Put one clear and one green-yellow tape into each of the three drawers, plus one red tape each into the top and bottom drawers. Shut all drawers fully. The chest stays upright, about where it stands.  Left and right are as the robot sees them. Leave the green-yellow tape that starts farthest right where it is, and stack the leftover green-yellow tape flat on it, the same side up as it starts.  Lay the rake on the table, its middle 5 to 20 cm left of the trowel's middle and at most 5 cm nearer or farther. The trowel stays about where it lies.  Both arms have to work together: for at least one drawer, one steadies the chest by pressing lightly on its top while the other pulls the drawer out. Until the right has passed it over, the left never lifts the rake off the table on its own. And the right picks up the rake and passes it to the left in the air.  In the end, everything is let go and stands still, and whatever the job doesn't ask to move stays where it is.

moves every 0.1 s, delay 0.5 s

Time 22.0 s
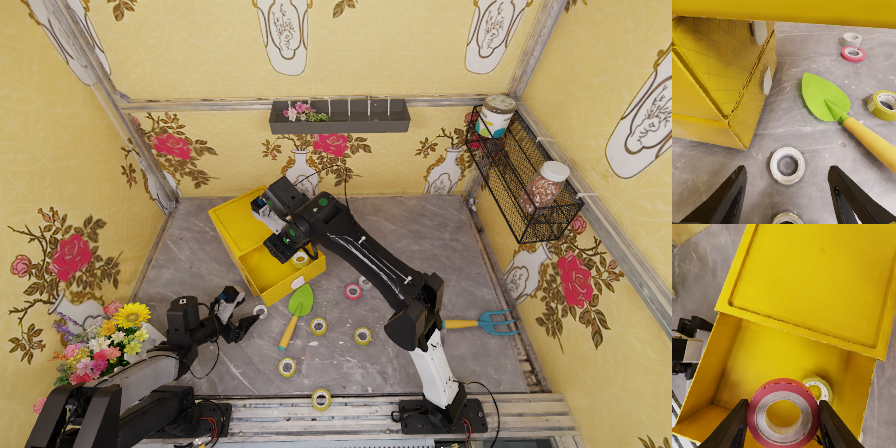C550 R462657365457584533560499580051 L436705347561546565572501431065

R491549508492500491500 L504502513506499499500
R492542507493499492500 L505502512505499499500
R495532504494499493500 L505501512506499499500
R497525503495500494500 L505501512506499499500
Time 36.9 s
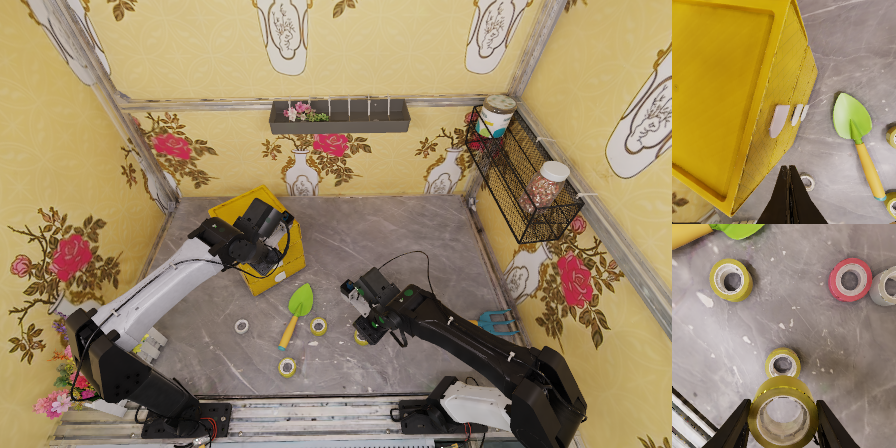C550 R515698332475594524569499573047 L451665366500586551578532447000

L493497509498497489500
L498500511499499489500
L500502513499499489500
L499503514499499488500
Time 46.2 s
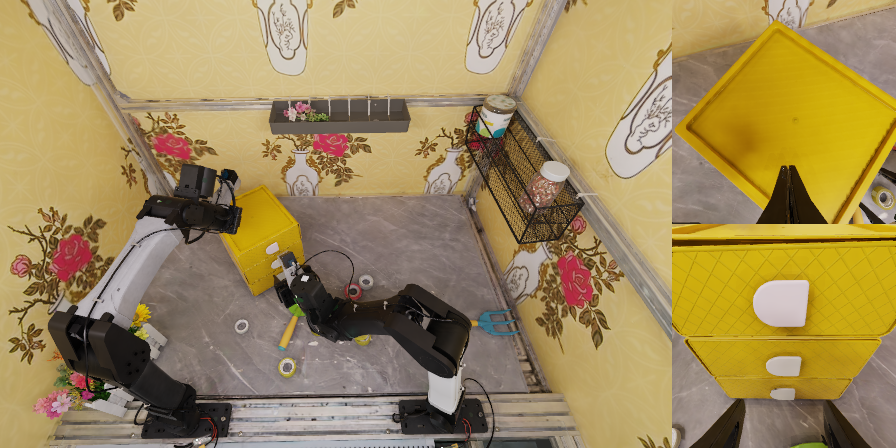C550 R460688366444530577581501559058 L431656386517578560596500473000

hold
R494508508
R488514516
R485516522
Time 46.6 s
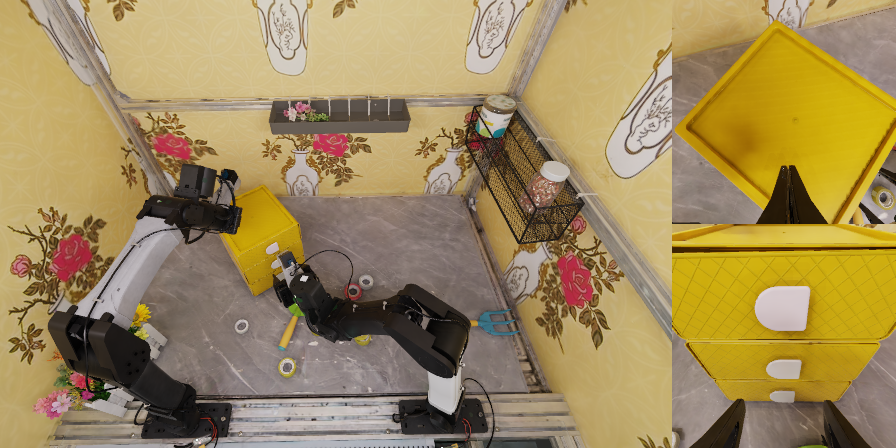C550 R460687366444530577581500559058 L431656386517578560596500473000

R485513522
R489505521 L499510500
R490499519 L499520501
R494498511 L499524502
R498500506 L500520504
R501502503 L501513506
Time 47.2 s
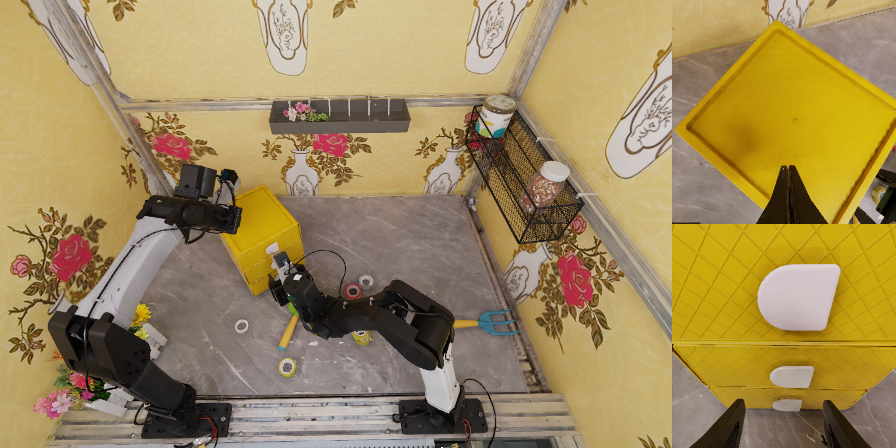C550 R455692370444531577581499559058 L431656386517578560596500473000

R501502503 L500512504
R501502503 L500515503
R502502503 L500518502
R502502503499499500471 L500518500496500501500
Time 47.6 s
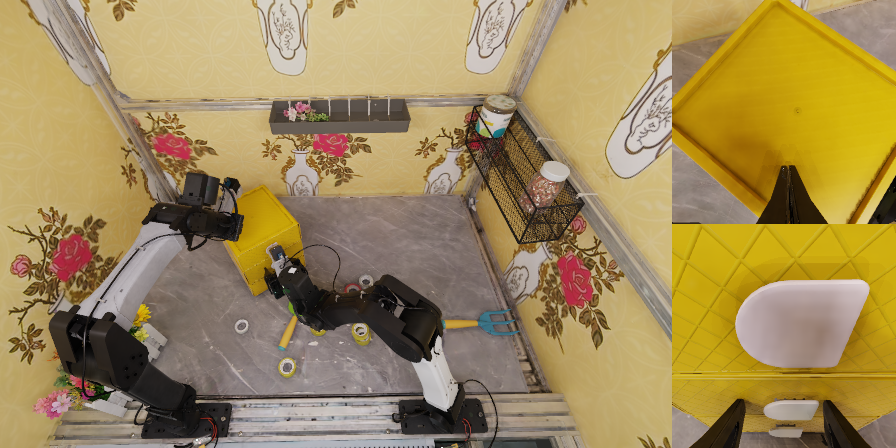C550 R452692375445530578582500558058 L431663385517579558596499473000

R501502502499500500471 L499518499494500502500
R500502501500500500485 L499518497493500502500
R499501499500499500493 L499518497493500502500
R504501493500500500493 L499518497493500501500
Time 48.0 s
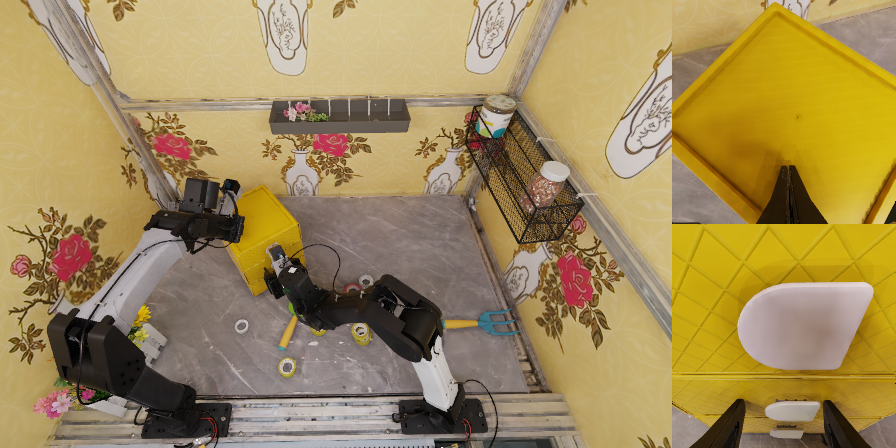C550 R451692375444530577581500559058 L431663387518576563596500473000

R509502486500500500493 L499518497493500501500
R516502476 L500518497493501501500
R524502467 L499517497494500502500
R528503462 L499517497494500502500
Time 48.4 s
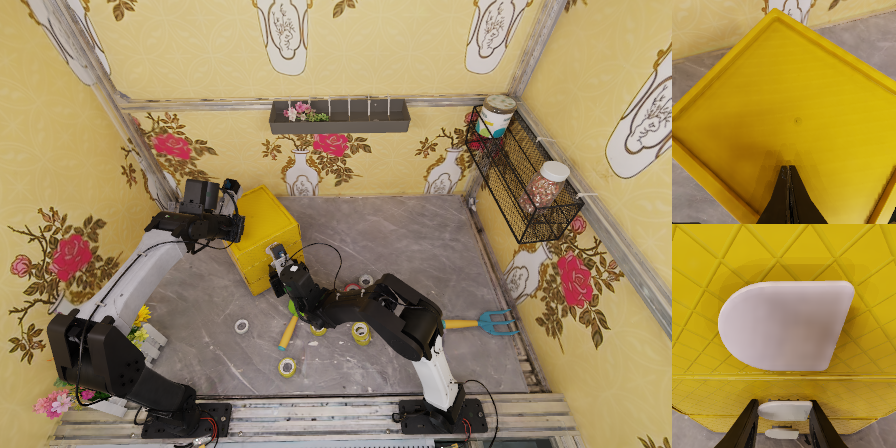C550 R452693376444530577581500559037 L431663387518575564596500473000

R528503461 L499517496494500502500
R528502462 L499516496494500501500
R528502462 L499516495494500501500
R528502462 L499516495494500501500
R527502463 L499516495494500502500
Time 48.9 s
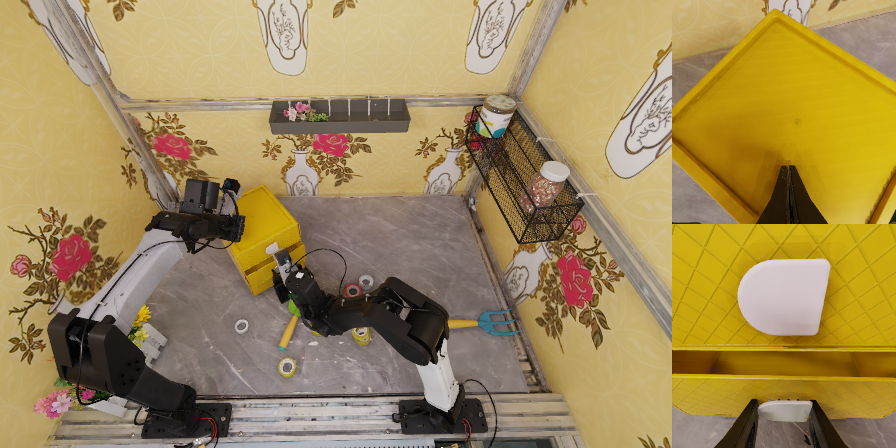C550 R456693370443528577581500559037 L431663388518574564596500473000

R525502466 L499516495494500502500
R522502469 L499516495494500502500
R519502475 L499516495494500501500
R517502478 L499516495494500501500
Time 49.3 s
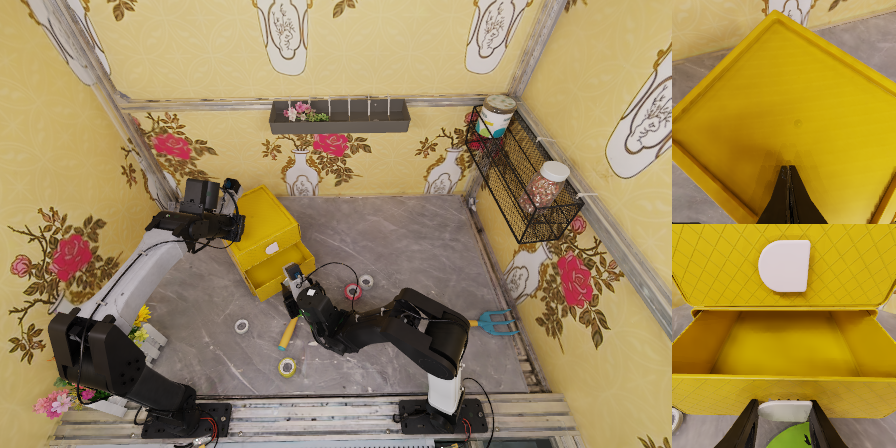C550 R464693360443528577581500559037 L431663388518574564596500473000

R512502484 L499516495494500501500
R509502488 L499516495494500501500
R507502491499500499523 L499516495494500501500
R507502492499500499523 L499516495494500502500
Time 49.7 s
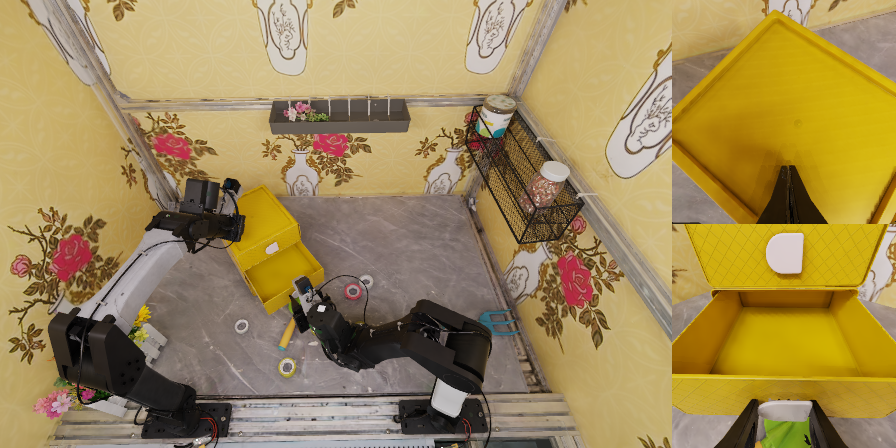C550 R470693351443529577581500559037 L431663388518574564596500473000

R507501492499500499514 L499501495494500502500
R507500493 L499486494494500502500
R506499495 L498472494494500501500
R504500498 L498472494
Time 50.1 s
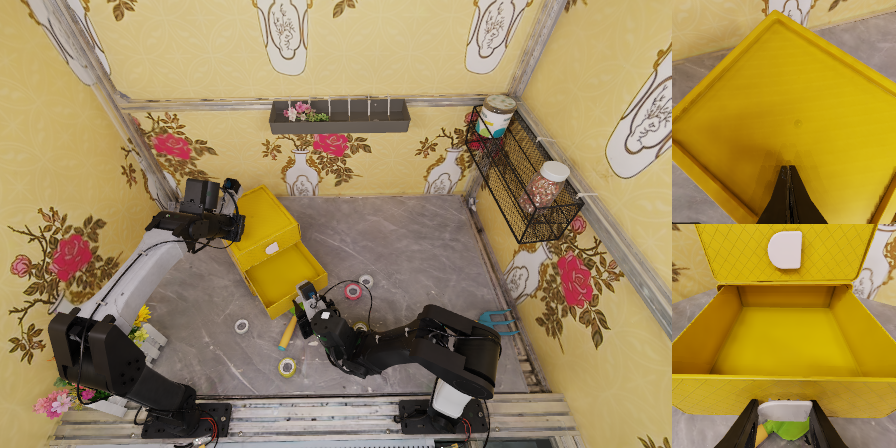C550 R472693348443529577581500559040 L431663388518574564596500473000

R505499496 L500469482500501501500
R507498493 L502471471500500502500
R508491491 L503475462500500503500
R508485491 L505472457503500502500
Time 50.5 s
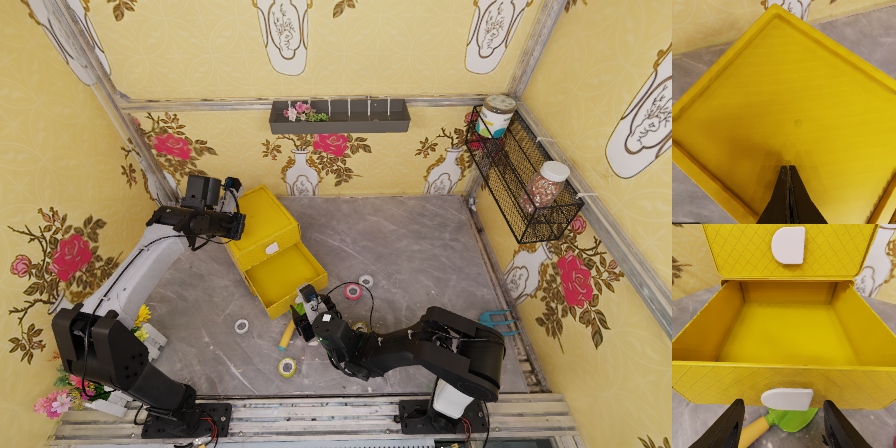C550 R473693346443530576580500560059 L431663388517578560596500473000

R511487497498498493500 L505475455505499501500
R515493501496495485500 L503483455504498501500
R518502507494492478500 L504492460503498501540
R519506512494489475500 L506496463503498501540
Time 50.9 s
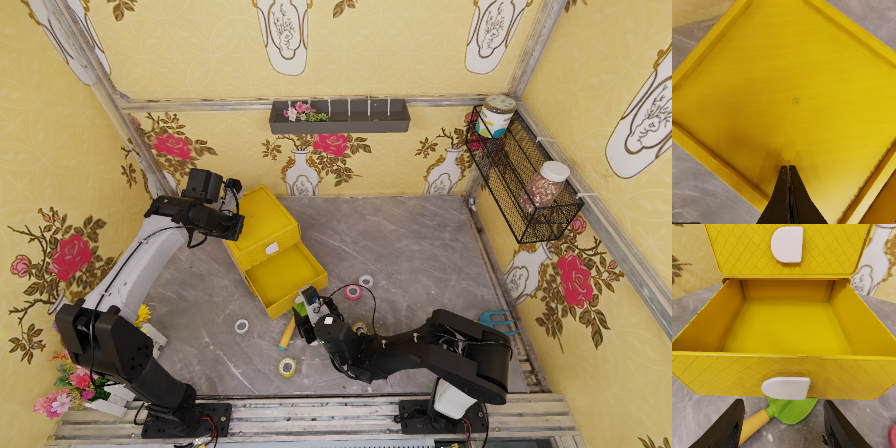C550 R475692344443530577580500560059 L431663382515585550596500472000

R519512513493486474500 L508500466503498500540
R520517512492483474500 L510500468504498499532
R519517511492480475511 L512501471504497499525
R518514511492478476511 L514503473504497498509
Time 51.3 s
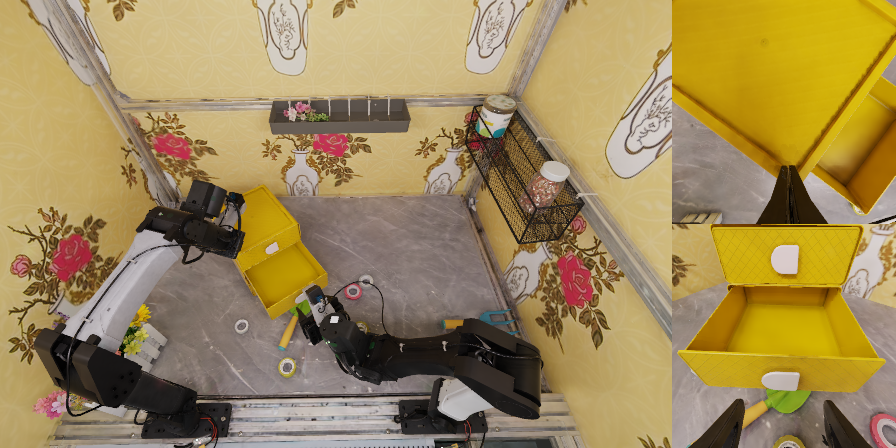C550 R479687343443533575579497561059 L434662367512588545595502469007

R516511510492477478506 L515505475503497498500
R515510510492476480500 L515507476503497497500
R516514510491475480500 L516507478503497496500
R517518509490474480500 L518508478504498496500
